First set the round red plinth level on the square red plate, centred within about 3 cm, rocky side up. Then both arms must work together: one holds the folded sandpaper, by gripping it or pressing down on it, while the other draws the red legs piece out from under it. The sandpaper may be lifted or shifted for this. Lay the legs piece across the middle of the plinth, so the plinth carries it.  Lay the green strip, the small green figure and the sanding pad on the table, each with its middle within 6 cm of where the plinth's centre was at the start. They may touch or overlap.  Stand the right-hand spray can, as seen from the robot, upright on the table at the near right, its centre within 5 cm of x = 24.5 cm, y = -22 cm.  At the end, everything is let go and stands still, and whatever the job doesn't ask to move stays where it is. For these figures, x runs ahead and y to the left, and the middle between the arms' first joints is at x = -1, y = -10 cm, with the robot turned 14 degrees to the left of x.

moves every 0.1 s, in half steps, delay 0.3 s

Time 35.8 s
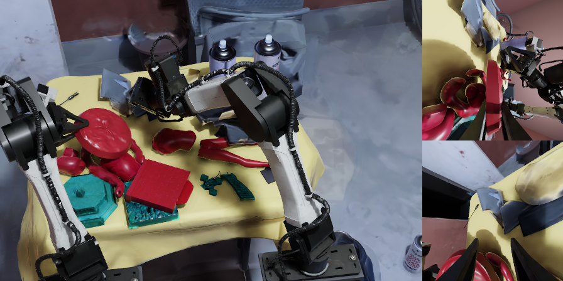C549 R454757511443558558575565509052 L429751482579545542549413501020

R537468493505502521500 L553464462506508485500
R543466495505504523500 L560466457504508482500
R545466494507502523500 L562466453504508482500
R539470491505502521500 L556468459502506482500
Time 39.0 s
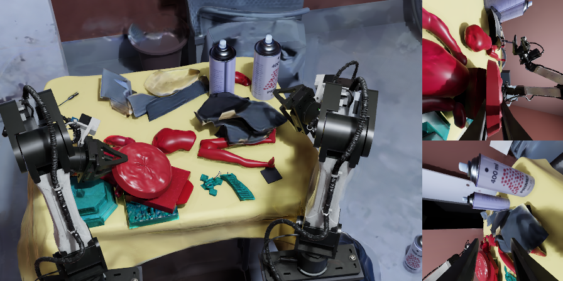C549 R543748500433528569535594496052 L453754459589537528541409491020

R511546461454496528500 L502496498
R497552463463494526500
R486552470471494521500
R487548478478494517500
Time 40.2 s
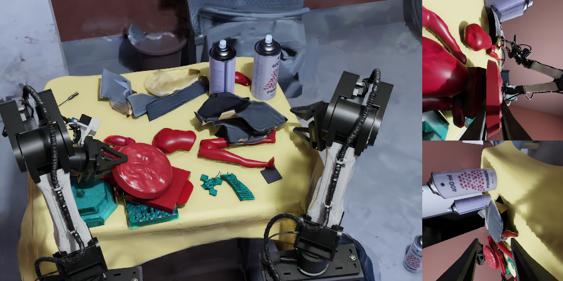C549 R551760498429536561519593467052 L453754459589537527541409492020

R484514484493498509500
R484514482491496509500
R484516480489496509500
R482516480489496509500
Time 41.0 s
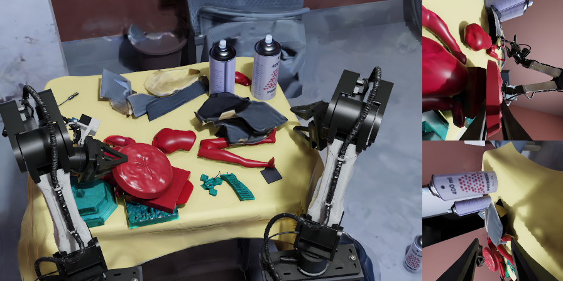C549 R550761499429535561519593469052 L453754459589537527541409492020

hold
hold
hold
hold
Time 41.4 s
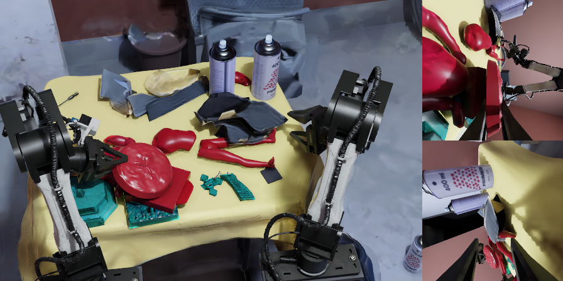C549 R549763497428535560516593466052 L453754459589537527541409492020

L504506501501500504531
L510512499501500506531
L517522496503500510518
L521530495504502513500
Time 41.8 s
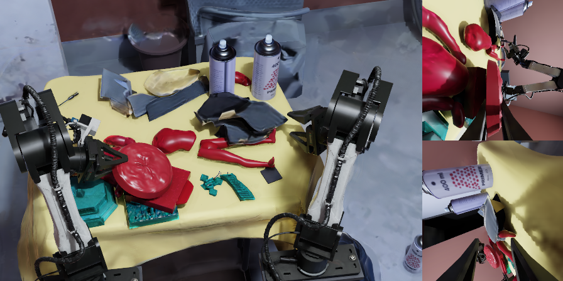C549 R549763497428535559516592465052 L453754459589537527540409493032

L521536495506502515500
L518540498506502517500
L512540500508500517500
L510538501508500517500
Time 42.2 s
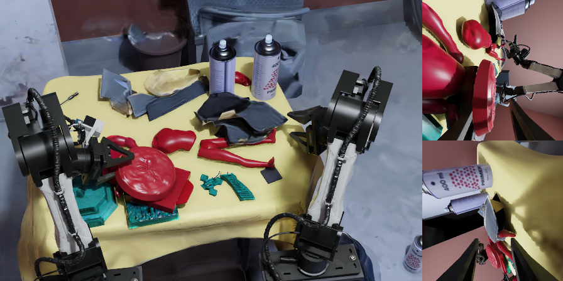C549 R549763497428535559516592465052 L457755458588538527541409493050

L495534505508500517500
L487528506506500515500
L475526507506500515500
L469526508506502515500
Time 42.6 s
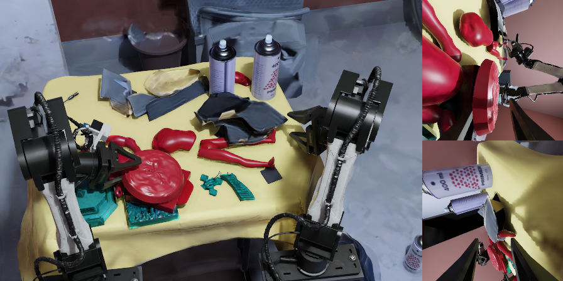C549 R549763497428535559516592465052 L459758457588540527543410493050

L471526508506502513500
L469526508504502513500
L473526503502504512500
L471524502500504512500
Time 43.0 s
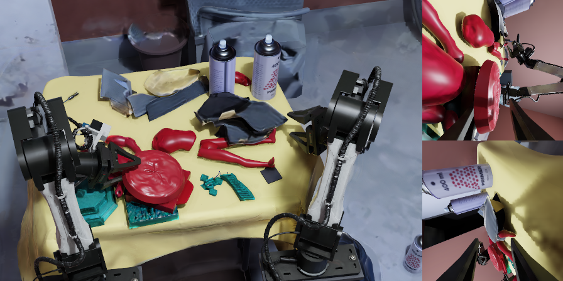C549 R549763497428535559516592465052 L457758458587540528544411491050

L476524501501504510500
L476526499501504510500
L476526499499504510500
L474526501499504510500
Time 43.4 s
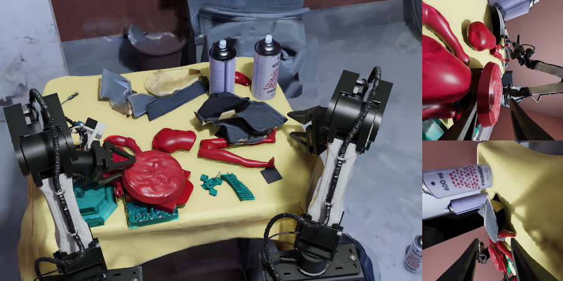C549 R549763497428535559516592465052 L455758459587541529545411491050

L478524499501504510500
L484524496499504510500
L489524493499504510500
L491526495499504510500
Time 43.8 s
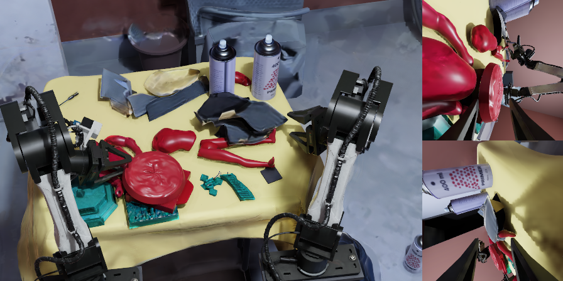C549 R549763497428535559516592465052 L453758460587540529545411490050

L491526495499504510500
L491526495499504510500
L490522497499502510500
L492516497499502508500
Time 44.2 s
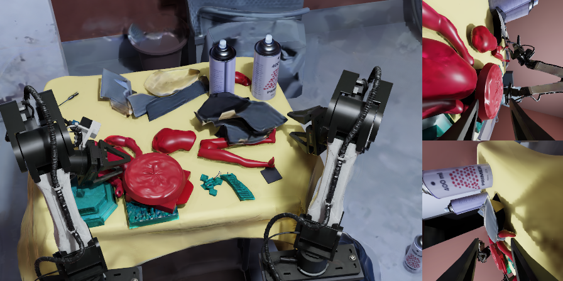C549 R549763497428535559516592465052 L452758460587541529545411490050

L494510499
L498506502
L498504504
hold
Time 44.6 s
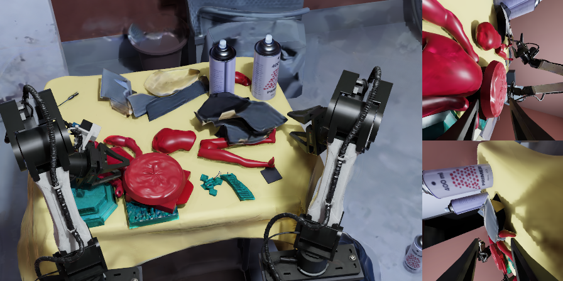C549 R549763497428535560516592465052 L451761459586544527548413490050

L499500504
L499498504
L499498504
hold
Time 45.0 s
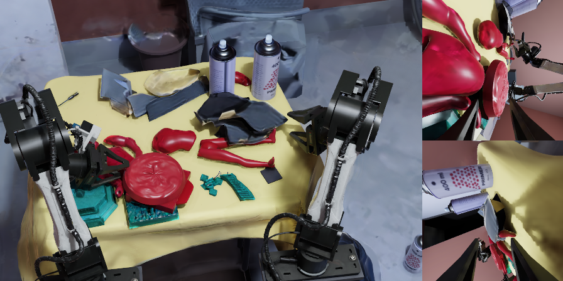C549 R549763497428535560516592465052 L451762459585545527549413491050

hold
L498488502502500502495
L498478502501500506495
L496460501502500514500
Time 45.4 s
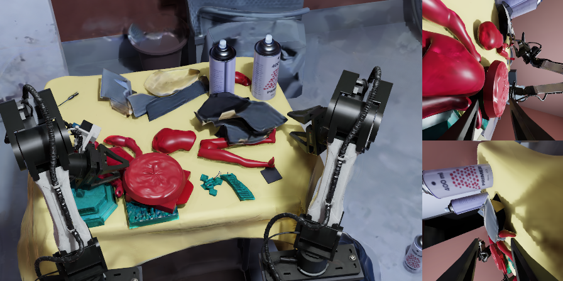C549 R549763497428535560516592465052 L451762459585545527549413490050

L494442497503500521500
L499436496507502523500
L505440491505504523500
L512464483510512517500
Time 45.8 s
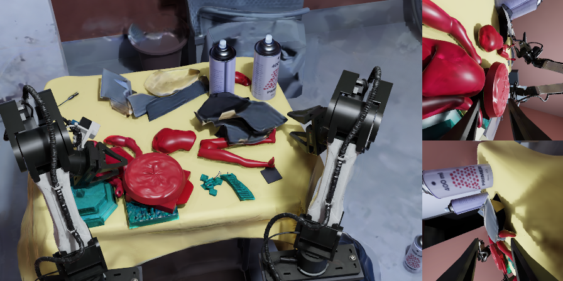C549 R549763497428535560516592465052 L450758461582549529554417486046

L520480482516522514500
L522488483525530513500
L522488487534534516500
L524486489538536517500
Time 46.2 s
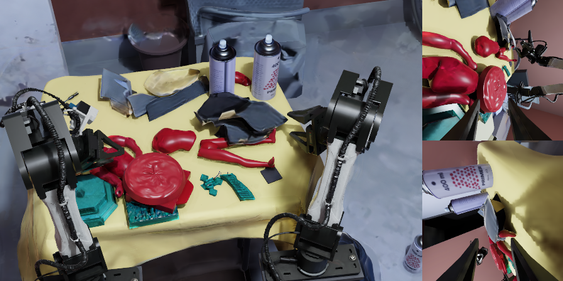C549 R549763497428535560516592465052 L449752461578554531562424478046

L524486489540536515500
L523484491542538515500
L523482493544538516500
L537480497540540517500
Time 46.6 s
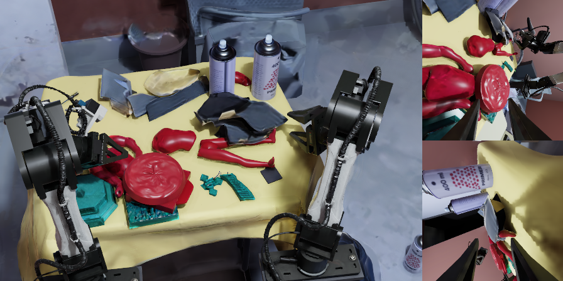C549 R549763497428535560516592465052 L452752461579555527561434457046

L551480498536540521500
L560478502531538522500
L561480510531534522500
L558482517532530520500
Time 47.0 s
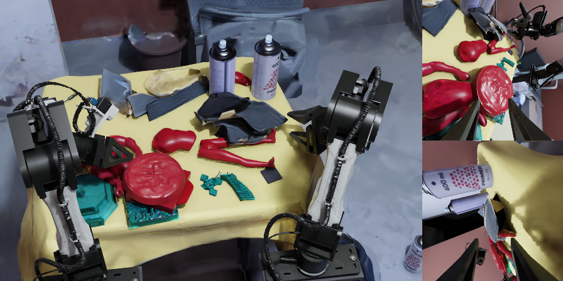C549 R549763497428535560516592465052 L457751460580556522555447435046

L558486523530528520500
L561486528528526520500
L562484532528524520500
L564488532528526520500
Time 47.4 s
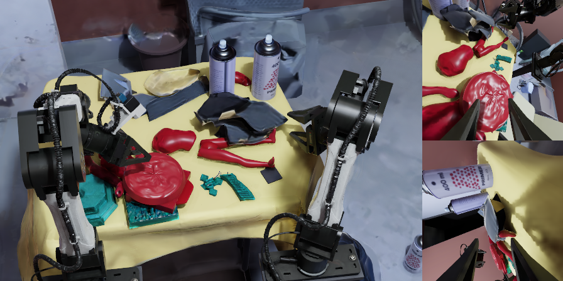C549 R549763497428535560516592465052 L467750461578561513545461420046

L562496532528526522500
L564504534528528522500
L562512534527532524500
L564514534529534526500
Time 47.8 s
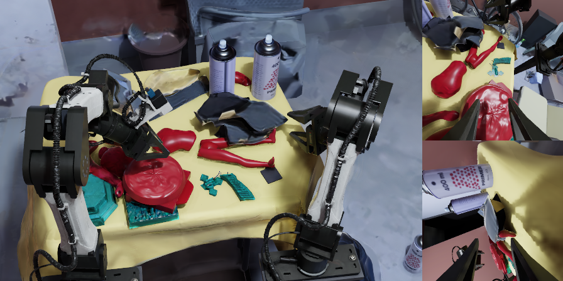C549 R549763497428535560516592465052 L478748464574567509533476409046

L564514534531536526500
L559516532527534526500
L553518529521530525500
L543520524515526524500
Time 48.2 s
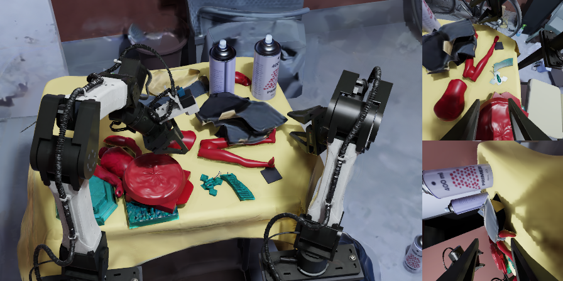C549 R549763497428535560516592465052 L488749467568573504520487403046

L540522517509524525500
L535522508505524525500
L534524504503522527500
L532526500501522526500
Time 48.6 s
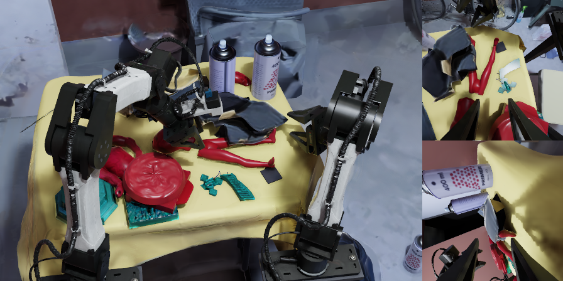C549 R549763497428535560516592465052 L499751473560580502502501400046

L530526500499522526500
L529528498499520526500
L527530497499520526500
L523528493497518524500
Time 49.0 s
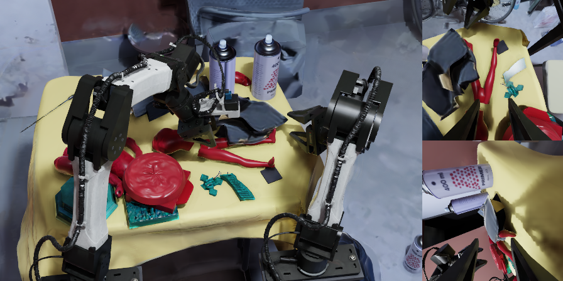C549 R549763497428535560516592465052 L506754476552585498491504401046

L521526493497518522500
L513522492497514520500
L507520489498512518500
L507518489496510516500
